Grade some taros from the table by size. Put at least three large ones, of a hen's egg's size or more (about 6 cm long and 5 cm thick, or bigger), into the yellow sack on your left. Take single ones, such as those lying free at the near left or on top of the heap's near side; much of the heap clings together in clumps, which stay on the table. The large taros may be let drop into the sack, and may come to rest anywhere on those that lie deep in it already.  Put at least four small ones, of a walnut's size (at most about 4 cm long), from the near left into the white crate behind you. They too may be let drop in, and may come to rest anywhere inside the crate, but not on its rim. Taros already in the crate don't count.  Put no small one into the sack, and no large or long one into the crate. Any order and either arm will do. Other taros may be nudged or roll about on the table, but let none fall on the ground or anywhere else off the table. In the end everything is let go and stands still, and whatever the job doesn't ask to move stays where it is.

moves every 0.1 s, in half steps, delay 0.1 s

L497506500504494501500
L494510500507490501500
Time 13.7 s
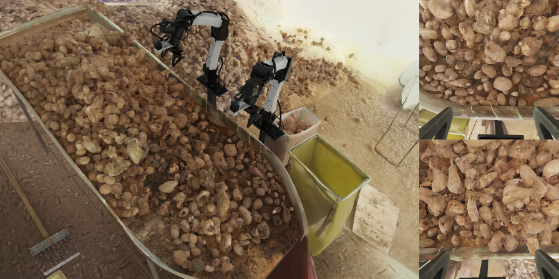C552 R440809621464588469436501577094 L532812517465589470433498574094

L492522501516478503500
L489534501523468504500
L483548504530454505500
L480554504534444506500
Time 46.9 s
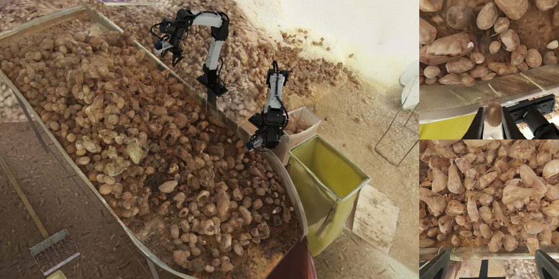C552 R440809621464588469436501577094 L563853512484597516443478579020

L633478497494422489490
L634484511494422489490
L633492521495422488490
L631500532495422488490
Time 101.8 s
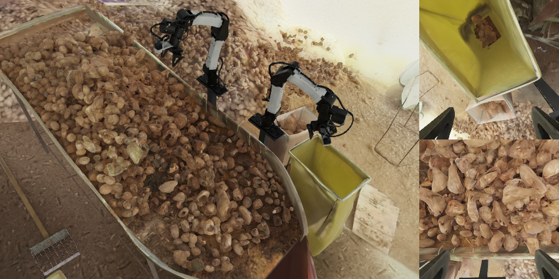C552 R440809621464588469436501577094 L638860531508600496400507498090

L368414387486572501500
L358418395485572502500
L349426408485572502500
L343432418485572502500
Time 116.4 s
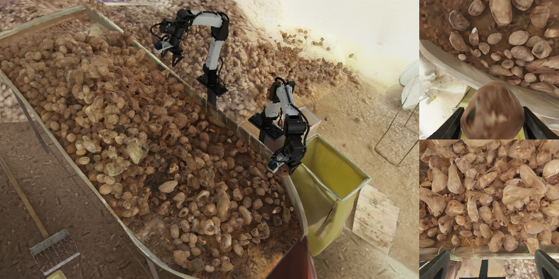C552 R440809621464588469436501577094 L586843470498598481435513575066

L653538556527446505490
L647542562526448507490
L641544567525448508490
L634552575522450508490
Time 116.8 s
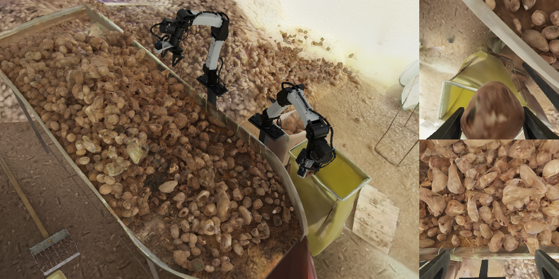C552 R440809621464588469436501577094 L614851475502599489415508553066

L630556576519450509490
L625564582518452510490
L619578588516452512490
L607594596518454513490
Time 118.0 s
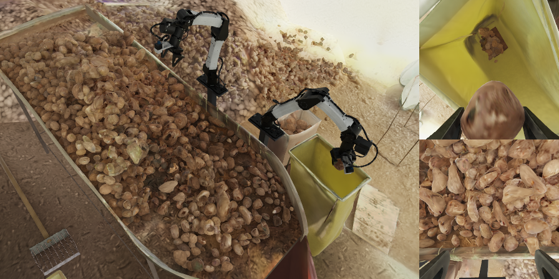C552 R440809621464588469436501577094 L666884508503600499400503492066

L482526524507494514524
L476522521508496515521
L472522523510496516500
L470520525511496518500
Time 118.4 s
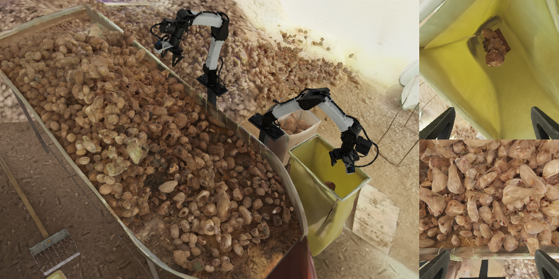C552 R440809621464588469436501577094 L668885508505600497401505491088

L469520526511496518500
L469520526511496518500
L469520526511496518500
L470518525511498518500
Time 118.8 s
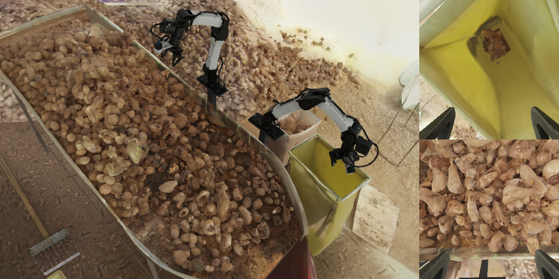C552 R440809621464588469436501577094 L668885508505600497401505490088

L472514523510498516500
L474506517507498514500
L482498511503500508500
L488496505
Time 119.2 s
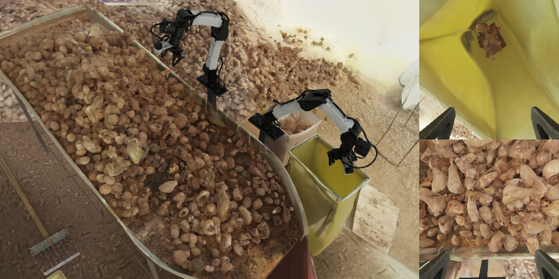C552 R440809621464588469436501577094 L666888511500600501401500489088

L493496502
L496496499
L498496496
L500496497
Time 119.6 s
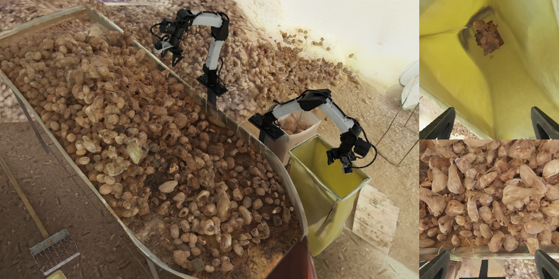C552 R440809621464588469436501577094 L664888512498600503401498489088

L500496497
L500496497
L500496497
L501496498
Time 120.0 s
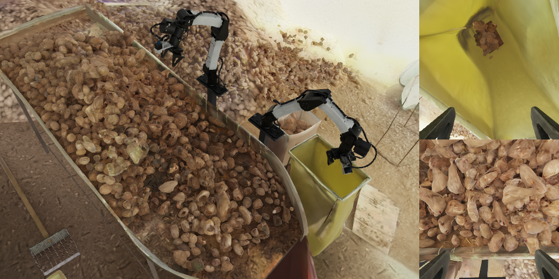C552 R440809621464588469436501577094 L664888511497600502401497489088

L503496497
L503496497
L503496497
L503496497
L503496497
L503496497
L503480497498500499506
L503464497498500499506
L503432497
L505398497
L510376495
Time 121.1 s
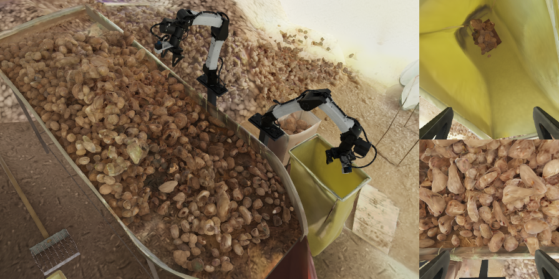C552 R440809621464588469436501577094 L663886512495600503401496489093

L504372498
L497396503
L492422506
L491450508
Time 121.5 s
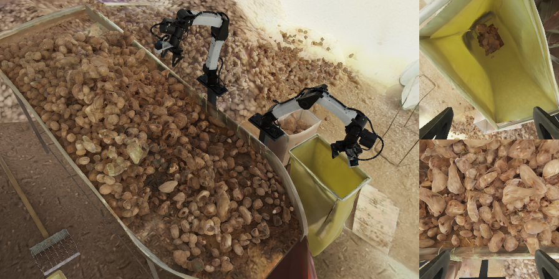C552 R440809621464588469436501577094 L666870510499600501401499489093

L492466506
L496476505
L500478500
L503478500
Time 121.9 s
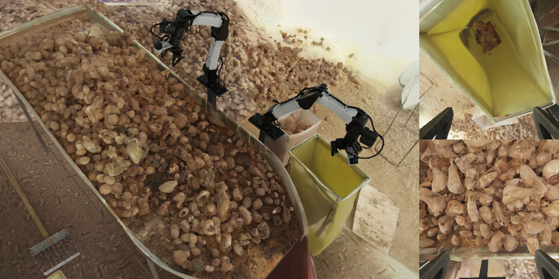C552 R440809621464588469436501577094 L664868511496600502401496489093

L504478498
L504478498
L505480497
L503486500
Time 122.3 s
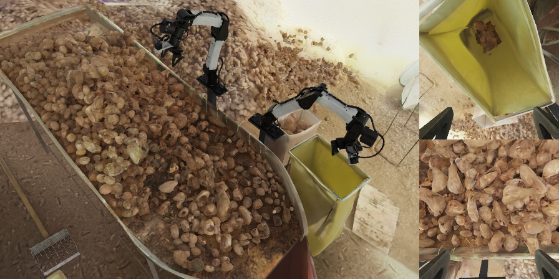C552 R440809621464588469436501577094 L664866511497600502401497489093

L503492500
L500498500
hold
hold
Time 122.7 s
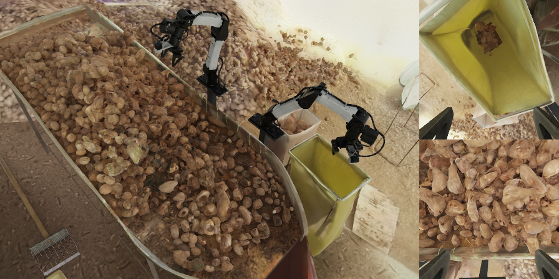C552 R440809621464588469436501577094 L665865511497600502401497489093

hold
hold
hold
hold
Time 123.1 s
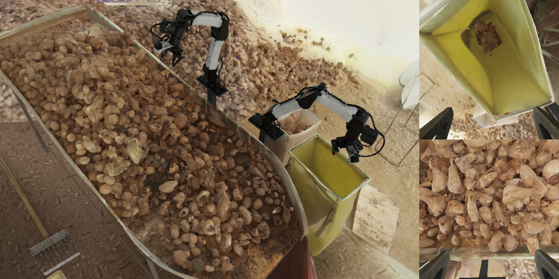C552 R440809621464588469436501577094 L665865511497600502401497489093

hold
hold
hold
hold
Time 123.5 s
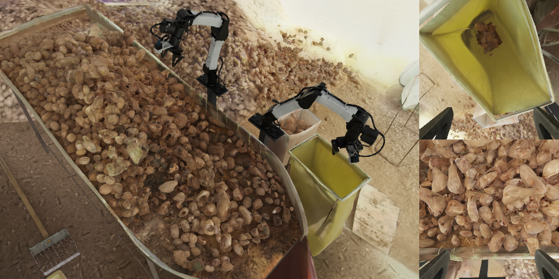C552 R440809621464588469436501577094 L665865511497600502401497489093

hold
hold
hold
hold
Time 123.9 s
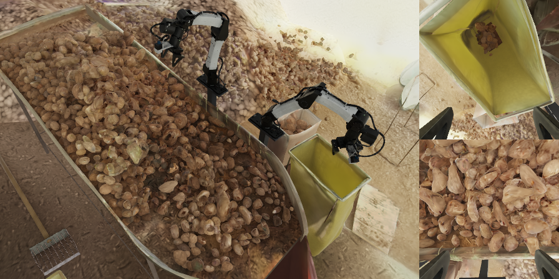C552 R440809621464588469436501577094 L665865511497600502401497489093

done
